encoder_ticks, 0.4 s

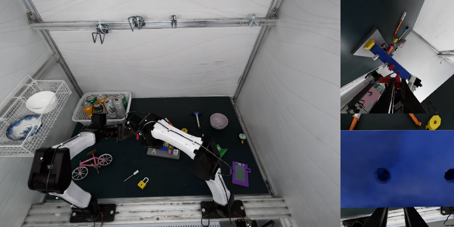R joints 54 118 115 -81 13 65, 270 14 156, 24 -5 -97, -18 -98 0, 25. L joints -5 93 54 -9 63 -81, 349 130 162, 24 -92 -32, 63 -11 77, 12. Camera -138 -58 879, 65 -1 -76, -2 -100 -1
2666,3388,3352,1129,2194,2785,25,1993,3102,2662,1951,2768,1123,12

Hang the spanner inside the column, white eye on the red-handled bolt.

2683,3406,3466,1038,2201,2804,26,1964,3091,2654,1978,2739,1090,7
